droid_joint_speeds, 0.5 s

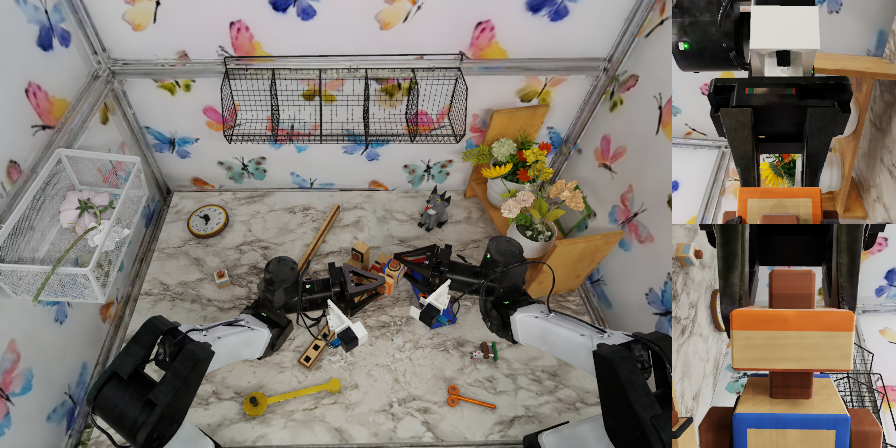R joints 13 84 39 40 -55 -91, 325 -65 229, 33 94 -6, 8 4 100, 31. L joints -33 91 38 56 49 83, 273 -19 231, 15 -99 2, -7 -3 -100, 30. Camera -120 62 867, 65 0 -76, -1 -100 0

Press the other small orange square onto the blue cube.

[0.00, 0.00, 0.00, 0.01, 0.00, 0.00, 0.84, -0.01, 0.02, 0.02, 0.00, -0.01, 0.00, 0.84]
